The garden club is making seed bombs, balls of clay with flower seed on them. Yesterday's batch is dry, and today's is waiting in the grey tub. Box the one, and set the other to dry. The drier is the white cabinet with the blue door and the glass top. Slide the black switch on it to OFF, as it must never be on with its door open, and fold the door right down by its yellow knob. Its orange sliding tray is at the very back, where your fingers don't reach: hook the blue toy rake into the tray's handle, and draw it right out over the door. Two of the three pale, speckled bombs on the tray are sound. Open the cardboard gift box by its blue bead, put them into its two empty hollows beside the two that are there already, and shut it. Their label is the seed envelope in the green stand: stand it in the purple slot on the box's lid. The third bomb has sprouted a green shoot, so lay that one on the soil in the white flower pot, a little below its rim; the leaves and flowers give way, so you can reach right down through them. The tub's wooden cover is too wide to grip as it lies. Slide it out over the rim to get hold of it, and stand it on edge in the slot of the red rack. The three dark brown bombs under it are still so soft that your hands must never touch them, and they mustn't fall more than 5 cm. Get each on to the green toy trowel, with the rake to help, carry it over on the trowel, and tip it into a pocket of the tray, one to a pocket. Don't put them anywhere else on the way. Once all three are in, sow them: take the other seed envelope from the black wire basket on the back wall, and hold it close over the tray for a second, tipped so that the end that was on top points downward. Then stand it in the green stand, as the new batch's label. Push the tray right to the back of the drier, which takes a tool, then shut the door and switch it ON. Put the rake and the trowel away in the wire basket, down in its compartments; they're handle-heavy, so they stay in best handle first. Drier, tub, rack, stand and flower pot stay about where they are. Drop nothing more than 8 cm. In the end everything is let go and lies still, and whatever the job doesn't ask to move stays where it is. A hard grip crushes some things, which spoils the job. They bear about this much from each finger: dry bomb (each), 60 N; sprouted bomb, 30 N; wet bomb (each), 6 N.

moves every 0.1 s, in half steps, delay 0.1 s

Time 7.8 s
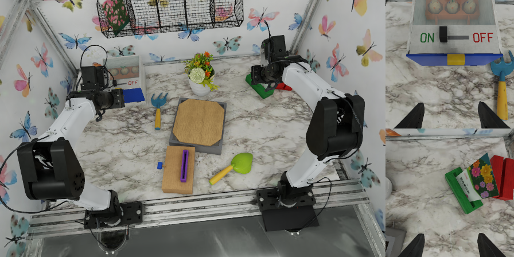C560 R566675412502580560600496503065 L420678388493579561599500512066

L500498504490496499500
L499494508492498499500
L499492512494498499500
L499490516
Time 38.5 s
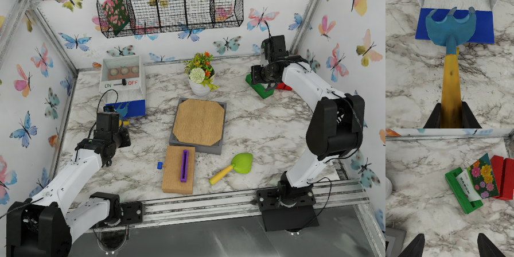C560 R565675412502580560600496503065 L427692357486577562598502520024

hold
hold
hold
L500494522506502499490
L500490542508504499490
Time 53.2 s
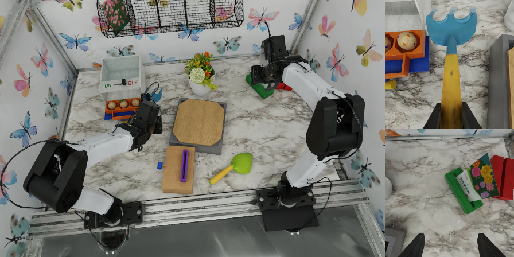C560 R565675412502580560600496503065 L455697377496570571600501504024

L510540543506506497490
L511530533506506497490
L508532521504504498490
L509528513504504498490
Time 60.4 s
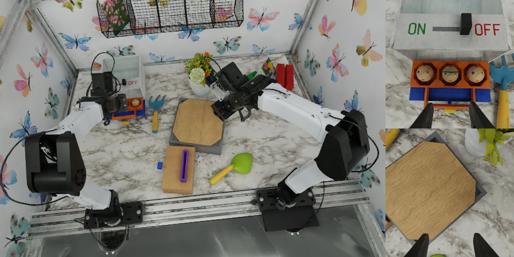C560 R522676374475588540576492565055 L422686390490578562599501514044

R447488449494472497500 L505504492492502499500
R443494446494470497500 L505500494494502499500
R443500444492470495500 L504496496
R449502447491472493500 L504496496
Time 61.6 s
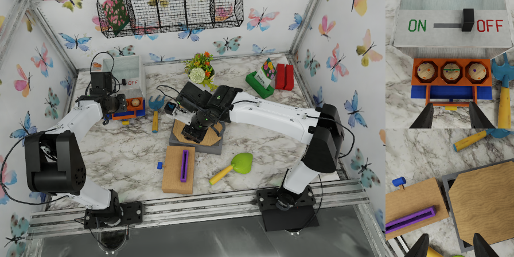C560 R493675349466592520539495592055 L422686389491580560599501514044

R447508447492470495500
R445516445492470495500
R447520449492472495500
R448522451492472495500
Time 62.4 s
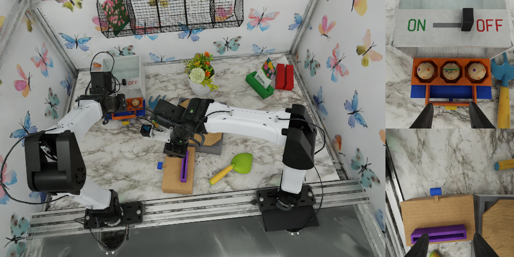C560 R478679336465593507515498599055 L422686389491580559599501513044

R476518478496488498500
R480514482496490500500
R481510486496492500500
R481510486498492500500
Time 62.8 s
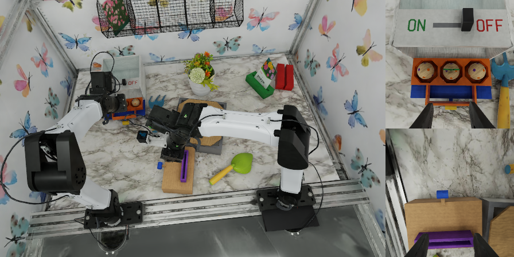C560 R476682333467594505511499599055 L422686389491580559599501513044

R481510484498492500500
R481512484496492500500
R485508489496494500500
R489506493
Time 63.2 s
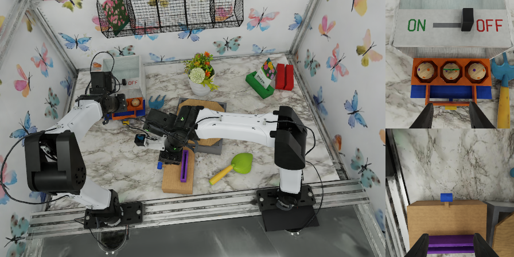C560 R474684331467594504509499600055 L422686389491580559599501513044

R492502495
R493500493
R493500493
R494500495
R494500495
R494502495
R494502495
R494500495
R494502495
R494502495
R494502495
R495502493
R494502495
R494502495
R494500495
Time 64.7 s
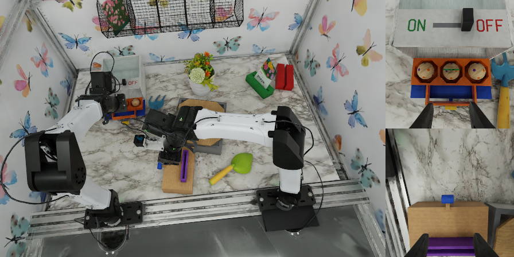C560 R473684331467594503508500600055 L422686389491580559599501513044

R496500496
R496500496
R496502496
R496502496
R496502496
R496502496
R496502496
R498502496
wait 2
R480522500
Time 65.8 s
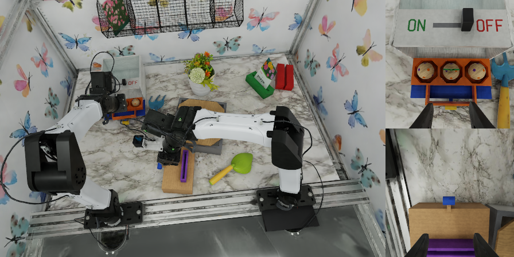C560 R473685330467594502507501600055 L422686389491580559599501513044

R460542500502500500500
R444560501
R458548502
R467540507
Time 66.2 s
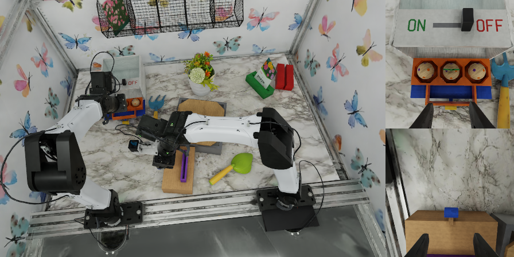C560 R467692329468595501505501600055 L422686389491580559599501513044

R475530510504504504500
R477534508504504504500
R485536507
R496536504
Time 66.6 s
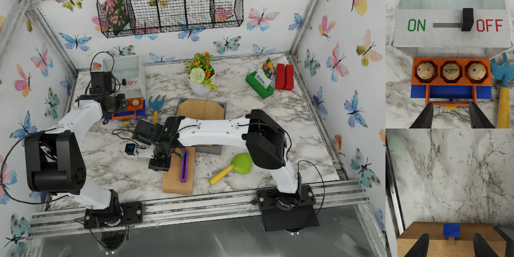C560 R463697330467594501505501600055 L422686389491580559599501513044

R506534503500504496500
R512534501501504494500
R514534501501504492500
R518536502501504492500
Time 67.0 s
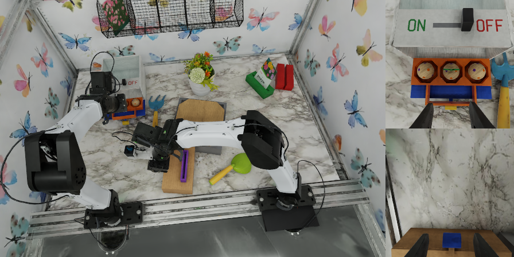C560 R462700330466594501504500600055 L422686389491580559599501513044

R518536502501504492500
R518538500501504492500
R516532501501504492500
R514526501501504492500
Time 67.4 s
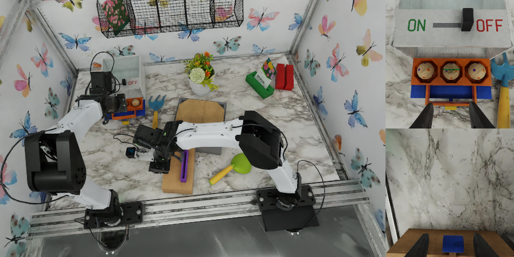C560 R463703329467595501504501600055 L422686389491580559599501513044

R514520501501504494500
R512516503501504494500
R512516503501504494500
R514516503501504494500
R512514503501504494500
R512514503500506496500
R512514503502506496500
R514514503500504496500
R514514503501504494500
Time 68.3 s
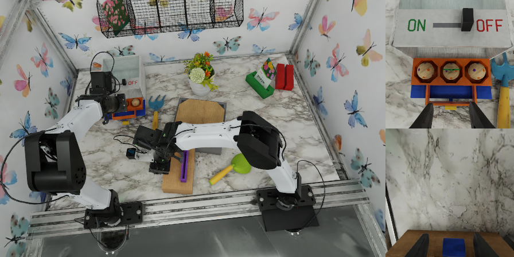C560 R463704329468595501504501600055 L422686389491580559599501513044

R514514503501504494500
R514512503501504494500
R514512503501504494500
R514512503501504494500
R514514503501504494500
R514512503501504494500
R514512503501504494500
R514512503501504494500
R514512503501504494500
R514512501501504494500
R514512501501504494500
R514512501501504494500
R514512501500504496500
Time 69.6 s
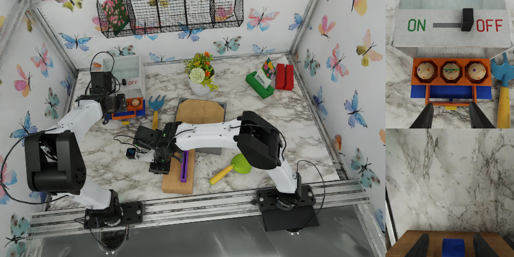C560 R463704329468595501505501600055 L422686389491580559599501513044

R514512499
R512510499
R506504501
R504502502500502498495
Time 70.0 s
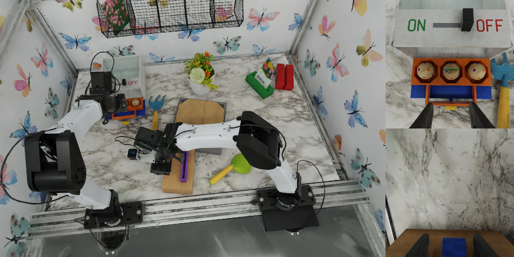C560 R464705329470595501505501600055 L422686389491580559599501513044

R504502502500502498495
R504502502500502498494
R504502502500502498494
R504502502500502498494
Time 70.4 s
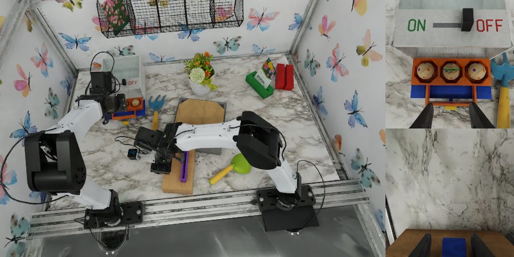C560 R464705329470595501505501600048 L422686389491580559599501513044

R504502502500502498494
R504502502500502500494
R502502502500502500494
R502502500500500500494
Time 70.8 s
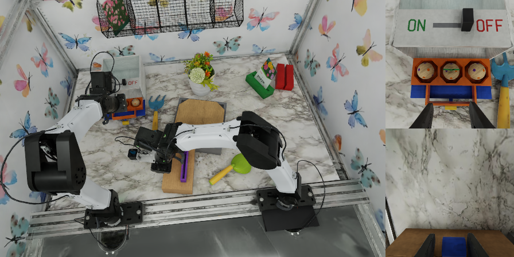C560 R464705329470595501506501600039 L422686389491580559599501513044

R502502500500500500494
R502502500500500500494
R502502500500500500494
R502502500500500500494
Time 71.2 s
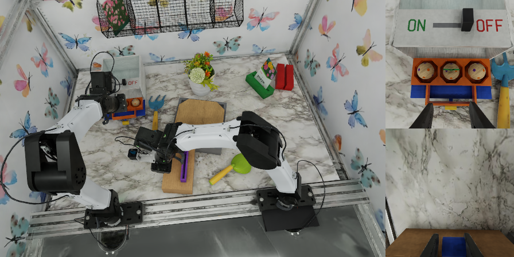C560 R464705329470595501506501600031 L422686389491580559599501513044

R500502500500500500494
R500502500500500500494
R500500498500500500494
R500500498500500500494
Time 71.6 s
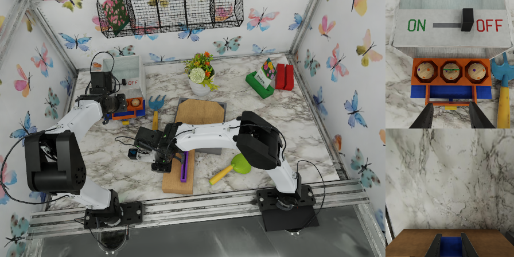C560 R464705330470595502506500600024 L422686389491580559599501513044

R500502498500500500495
R500502498500500500495
R500500498498500500507
R500502498
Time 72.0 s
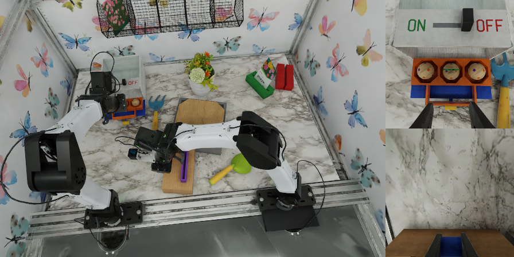C560 R464705330470595502506500600024 L422686389491580559599501513044

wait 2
R506486497
R510472497
R514458497
R514444497500500504500
R514430495499500506500
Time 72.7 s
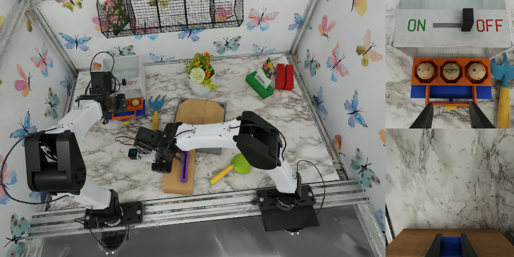C560 R465705330471596502506500600024 L422686389491580559599501513044

R514418495499498510500
R516412496499498512500
R518414496501498512500
R522420498501498512500
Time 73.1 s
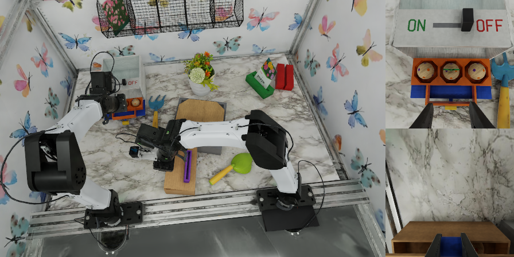C560 R467699329471596502506500600024 L422686389491580559599501513044

R524426498499498512500
R528432497499498512500
R530434497499498510500
R534438497499498510500
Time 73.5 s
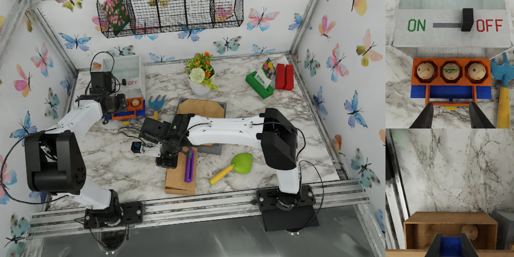C560 R471691329467594502507500600024 L422686389491580559599501513044

R538440498499498510500
R541444496499498510500
R545448496499498510500
R547452496499496510500
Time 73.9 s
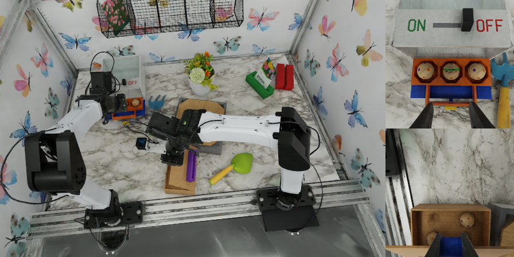C560 R475684329464593502507500600024 L422686389491580559599501513044

R549456496499496510500
R549462496499496508500
R549464496499498508500
R551470497499498508500
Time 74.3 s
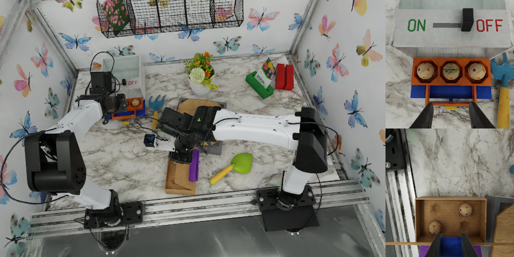C560 R481679328461592502506500600024 L422686389491580559599501513044

R555472495499498508500
R557476495499498506500
R555482495499498506500
R555486497499498506500
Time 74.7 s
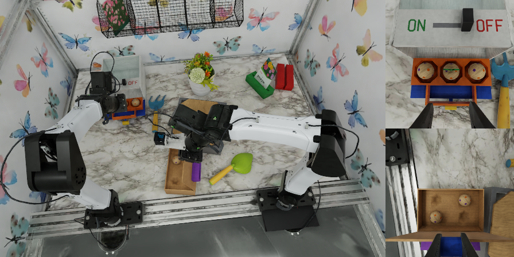C560 R488676328458591502506500600024 L422686389491580559599501513044

R557490495499498506500
R557496495
R555500495500498504500
R551504497500496504500
